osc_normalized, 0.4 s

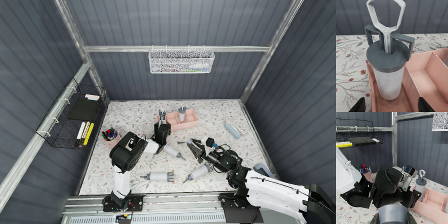R 212 -47 259, 64 77 5, 77 -64 0, 31. L 452 96 95, 95 -4 -32, -4 -100 0, 59. Camera -127 74 900, 64 -1 -77, -2 -100 0

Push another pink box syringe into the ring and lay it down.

[0.000, 0.000, 0.000, 0.000, 0.000, 0.000, 0.58, 0.095, 0.004, -0.007, 0.000, 0.001, -0.002, -0.27]
